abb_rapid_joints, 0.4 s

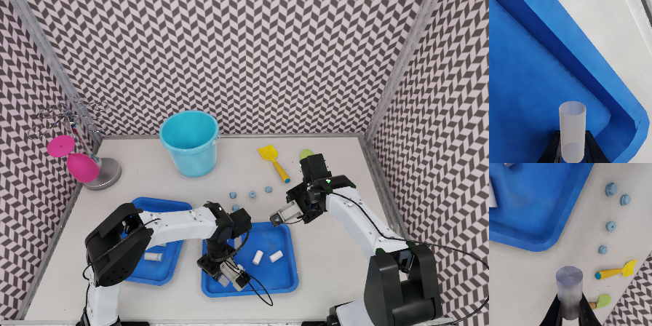R joints 13 83 62 -45 -11 -109, 319 -199 131, 33 27 -90, 75 50 43, 16. L joints -54 115 76 -61 11 76, 156 25 19, -28 2 -96, -73 64 23, 23. Camera -124 -63 881, 64 1 -77, 0 -100 -1
T_ROB_R: MoveAbsJ [12.6,82.7,62.1,-45.4,-11.0,-108.9], vmax, fine, tool0;
T_ROB_R: g_MoveTo 15.6;
T_ROB_L: MoveAbsJ [-54.4,115.1,76.3,-61.2,11.4,76.2], vmax, fine, tool0;
T_ROB_L: g_MoveTo 22.6;

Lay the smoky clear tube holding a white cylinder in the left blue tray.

T_ROB_R: g_MoveTo 13.2;
T_ROB_L: MoveAbsJ [-51.6,111.6,82.2,-69.8,13.1,65.6], vmax, fine, tool0;
T_ROB_L: g_MoveTo 17.4;
